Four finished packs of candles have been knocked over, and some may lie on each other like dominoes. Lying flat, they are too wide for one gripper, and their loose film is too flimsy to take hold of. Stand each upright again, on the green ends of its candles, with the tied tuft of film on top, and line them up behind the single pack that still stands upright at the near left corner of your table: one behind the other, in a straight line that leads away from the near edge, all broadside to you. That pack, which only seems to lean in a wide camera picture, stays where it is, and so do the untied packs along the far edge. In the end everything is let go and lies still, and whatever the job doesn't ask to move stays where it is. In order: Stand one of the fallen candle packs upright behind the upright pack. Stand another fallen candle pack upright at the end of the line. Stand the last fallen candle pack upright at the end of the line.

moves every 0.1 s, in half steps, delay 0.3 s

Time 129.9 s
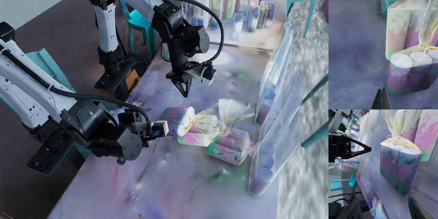C549 R481621350557544569516577438068 L506630380516592465445479419000

R500494500
R500494500
hold
hold
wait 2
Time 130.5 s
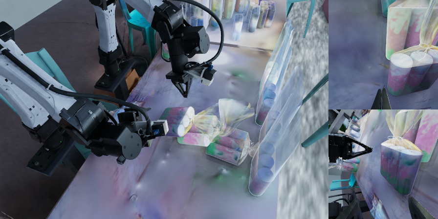C549 R481621350558544569517576437068 L506630380516592465445479419000

R505500496502498506500 L500500500500498500500
R510498493505494511500 L498502501500494500500
R528522483502496506500 L498532499
R549548475499496496500 L498560499
R535544483 L494550502
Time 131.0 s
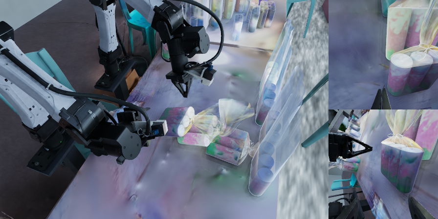C549 R480621350556545570514578439068 L507630380516592465445479419000

R533546486 L490554503
R539546484498498494500 L496554499
R543560483 L492554500502500501500
R540566486499500502500 L485550505506500507500
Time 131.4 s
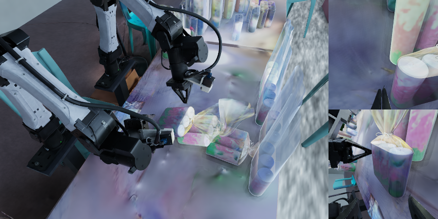C549 R483627348554546571512579440068 L506637380517592465447479418000

R531546491 L483534505508500506500
R523528493495502504500 L482524503508500506500
R520514498 L488508495503500503500
R521510502 L495498489
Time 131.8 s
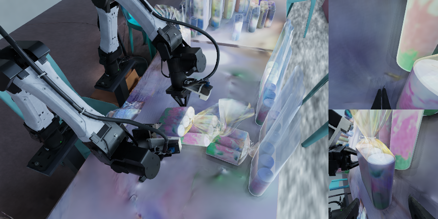C549 R488637347554545571514578439068 L505647380516593467447480418000

R522506510501502502500 L498488480497500497500
R520502517504500501500 L502482470494500495500
R518504526505500503500 L503480468494500493500
R515504531506500505500 L505478467492500494500
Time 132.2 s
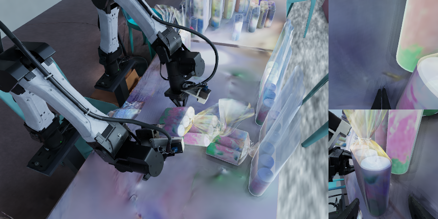C549 R490638348554547570515576437068 L503649379514594468447480417000

R512506532508500506500 L505478469491502497500
R506508527509500508500 L504478472489502497500
R501508523509500508500 L501476468489504497500
R500506521508498506500 L499476467487506500500
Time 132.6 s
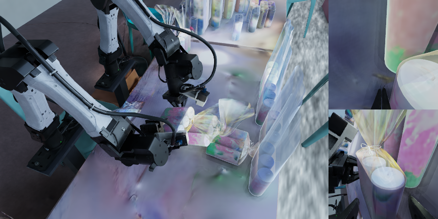C549 R493637351555545571518576437068 L502648376515593467447480418000

R494490521509496503500 L498478471489506499500
R488478524511494501500 L498478473489506499500
R487468527510492499500 L500476473489506499500
R487466527510492497500 L498476473489504499500
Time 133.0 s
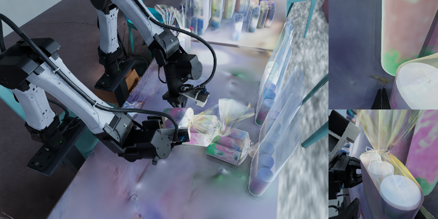C549 R494636355554544572518577439069 L502648375516593466447480418000

R490464530513490494500 L500478473489504499500
R493466531517488493500 L498478473489504499500
R493468531517488493500 L499478475489506499500
R494468537520486490500 L499480477492504500500
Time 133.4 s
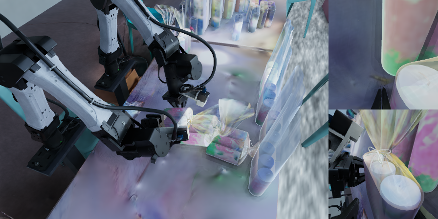C549 R493635355554544572516578440069 L502648375516593467447480418000

R496466541524482489500 L503480480491504498500
R494468543524482491500 L502484487494502500500
R495472545524482491500 L502490493498500499500
R496482541523484493500 L504492499
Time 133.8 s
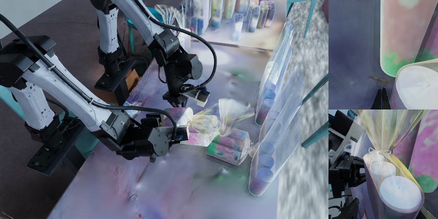C549 R494634355555543572517578440069 L502648374516593466446479418000

R495494531519488501500 L506494507501498498500
R492502523516490504500 L506494507
R493506519514492504500 L506494507
R493506519511492503500 L509494508
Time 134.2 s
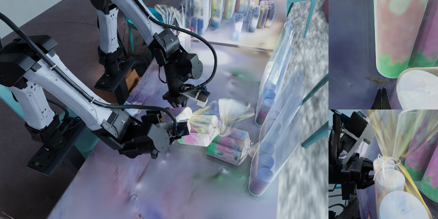C549 R495631358555536576524580445069 L502647373516592464446478419000

R493506519511492503500 L509494508
R493506519511492503500 L509494508
R492506517512492505500 L508494506
R492506515509494503500 L506496507
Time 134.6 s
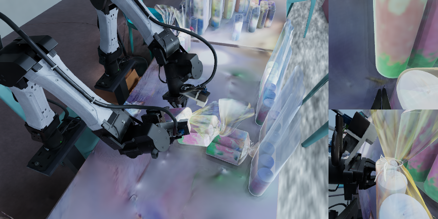C549 R495630359554534577524581447069 L502647373516592464446478419000

R494502508505496503500 L507496508
R497502505 L505498509
L504498507
L504498507
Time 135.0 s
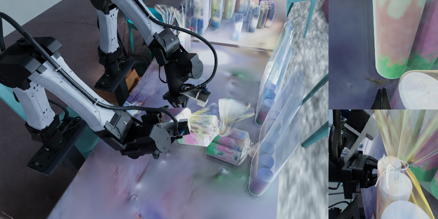C549 R494631360552532580525583451069 L503647373516592464446478419000

L504498505
L501498504
L501498504
hold
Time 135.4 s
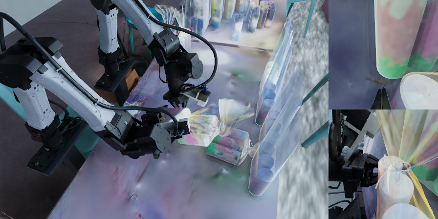C549 R494631361551531580525584452069 L503647373516592464446478419000

R501500498
R503500497
R503500495
R503498495
R503498497
R503498497
R503498497
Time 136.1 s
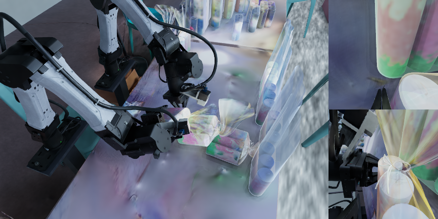C549 R493631361550531581524585452069 L503646373517592464446479419000

R503498497
R503498497
R503498497
R503498497499500498460
R505500496499500498460
R503500497501500498460
R506498498501498496462 L494500493
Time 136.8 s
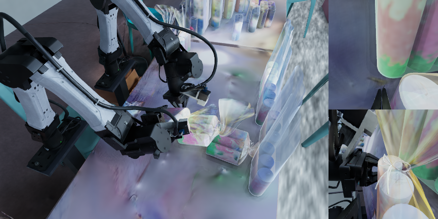C549 R493632361550532580524585452059 L503646374517592465446479418000

R504496499501498498462 L496500495
R504496501501500498461 L497502497
R504480501 L501502504502500499500
R503466503 L503502510
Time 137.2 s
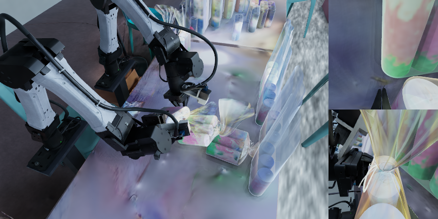C549 R494633361551533580523584451040 L504646374518592465447479418000

R504442505 L513486530
R506416505499502498490 L523472548
R513382502498502492490 L529438556
R518358499498502486490 L536412552
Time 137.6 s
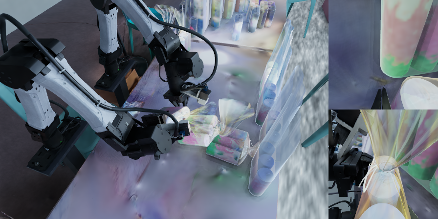C549 R494633361551532580523584451040 L503646374517592465447479418000

R530374516496496478490 L540408549498502488500
R536400537492490473490 L541418553501500481500
R536426552492486473490 L535438563505498482500
R541448561490484474490 L531446568508496483500
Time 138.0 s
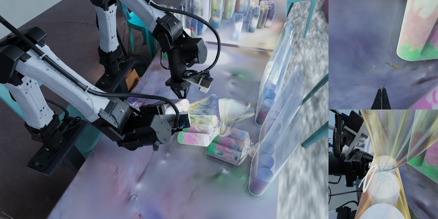C549 R494621361550534579520585451040 L506637384515593468449479416000

R548458563490484474490 L528446573511496482500
R554474568489484476490 L527440577511496480500
R538488545492490486490 L524456553509498483500
R537492545491490484490 L520454554509498483500
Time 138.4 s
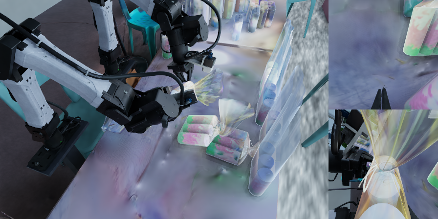C549 R499613370547532582536578449040 L509627392522592468450482415000

R545486551489490478490 L514454561512496484500
R552484568488486472490 L514444575512494484500
R539484553491490478490 L515452558510496485500
R536486552491492478490 L510450553509498483500
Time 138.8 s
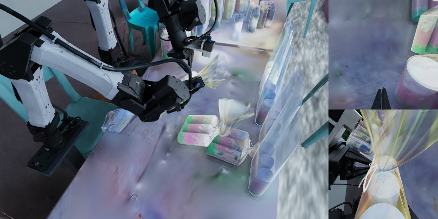C549 R504614380542532585545574449040 L511620401530591471451488414000

R542484556491492476490 L502446556509500483500
R550482569489490470490 L497436568509498481500
R538482558493492475490 L501448554508500485500
R536482556493494475490 L499444540505504482500
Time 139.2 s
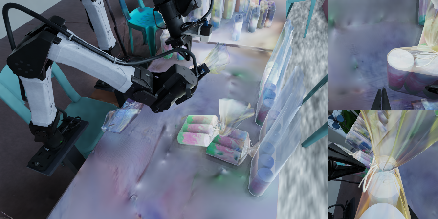C549 R509615390539532586556567450040 L511612409537589474453494412000

R541480559494494473490 L493438531501506481500
R546478572493494469490 L483426532498508480500
R536478558494496475490 L488436522497508482500
R532478559494496475490 L487436512494510481500
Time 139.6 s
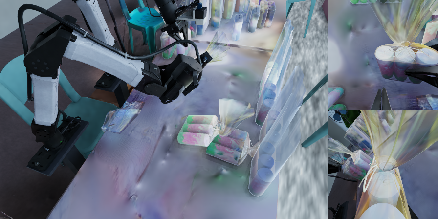C549 R512616400536532588564560452040 L509604416544586475453498412000

R538474564493496471490 L480438510493510483500
R543472575494496464490 L474428510490512480500
R534474559495498470490 L483440507492510481500
R532474559495500470490 L479442508492510481500
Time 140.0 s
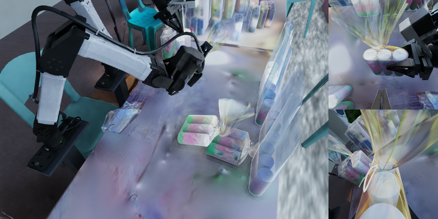C549 R516617413534530589574550455040 L505592420552580471451501413000

R535472563497500468490 L475444514493508483500
R541470575497500463490 L470434517494508481500
R532470557498502471490 L480444510495506483500
R528474560498502471490 L494468502499506490500
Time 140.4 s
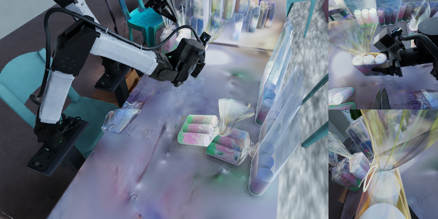C549 R519618424533528590582539458040 L501583422559572465448502415000

R533472563498504465490 L504494501
R539470576497504461490 L509504503
R529472556497504470490 L509504503
R527482555497506470490 L509504503
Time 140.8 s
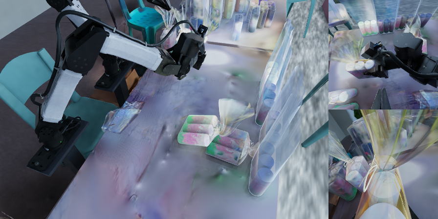C549 R521618435533525591588528461040 L497574424565565462446504416000

R530488558498508465490 L509504503
R536494566497510461490 L507504502
R530506566496506472490
R525506557499504482490
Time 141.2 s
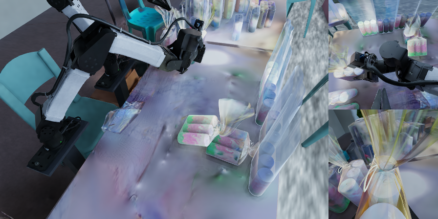C549 R522620446533523592592515463040 L497575424564566461446504416000

R525498541500504487490
R528486525503506489490
R527478519503506489490
R522476518503506489490
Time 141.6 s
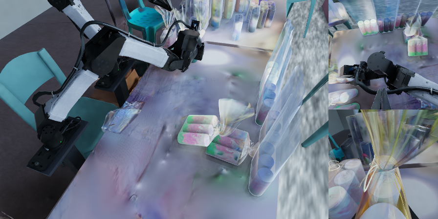C549 R523628458533522592594505465040 L498575424564566462445504416000

R516476518503506491490
R514478519503506491490
R514480519503506491490
R516478518503506491490
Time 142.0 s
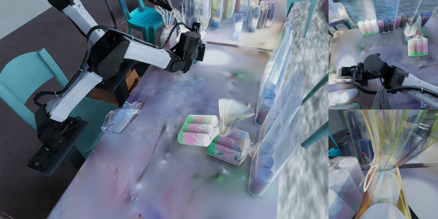C549 R524631460532522592594505466040 L498575424564567462445504416000

R517476516503506491490
R519474513503506491490
R517474509503506491490
R518472505504506493490
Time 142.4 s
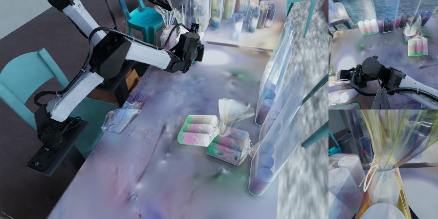C549 R524633463531522592594504467040 L498575424564567462445504416000

R518472503504506493490
R516472504504506493490
R516472504502506493490
R513474502502506493490
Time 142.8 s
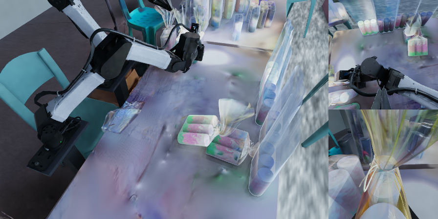C549 R524633464531521593595504468040 L498575424564567462445504416000

R511476501502506493490
R506486500
R502488501
R500490500
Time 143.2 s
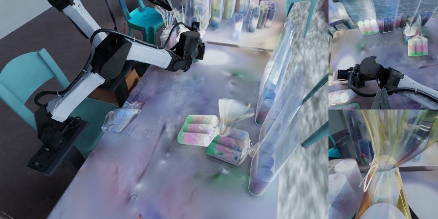C549 R525632464533520592594502466040 L498575424564567462445504416000

R500490500
R500490500
R500492500
R500492500
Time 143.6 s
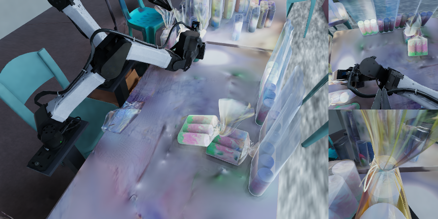C549 R526631464535520592593501465040 L498575424564567462445504416000

R500492500
R500492500
R500492500
R500492500
R500494500
R500494500
R500494500
R500494500
R500494500
R500494500
R500494500
R497508505
R495520510500498500490
R495524510
R495536510
R496546507
R497548505
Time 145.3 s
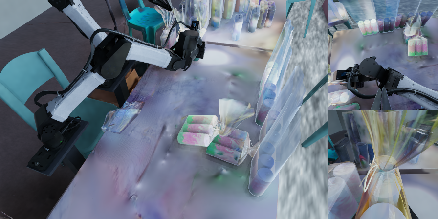C549 R526630465534519592594500465040 L498575424564567462445504416000

R499558502497498505509
R500566500496498507500
R500570500496500507500
R498570501494498508500
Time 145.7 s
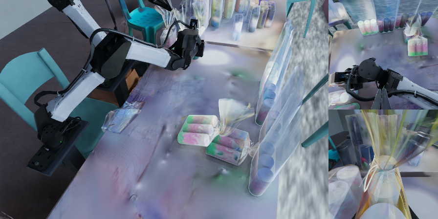C549 R525629466534516593594499466040 L498575424564567462445504416000

R498564499494498508516
R498556499496500507516
R501560496495500510512
R502570493492498515500
